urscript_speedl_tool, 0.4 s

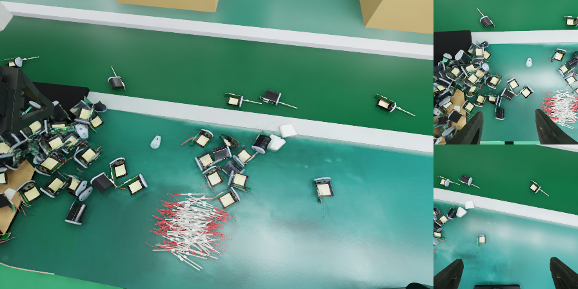R 350 199 173, -2 88 47, 100 0 5, 94. L -256 239 175, 6 89 45, 99 1 -14, 58. Camera 509, 0 90 44, 100 0 0

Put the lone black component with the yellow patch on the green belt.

speedl(in_tool([0.000, 0.000, 0.000, 0.00, 0.00, 0.00]), a=5) # right
rq_move(0) # right
speedl(in_tool([0.014, 0.121, 0.090, -0.13, -0.03, 0.23]), a=5) # left
rq_move(100) # left
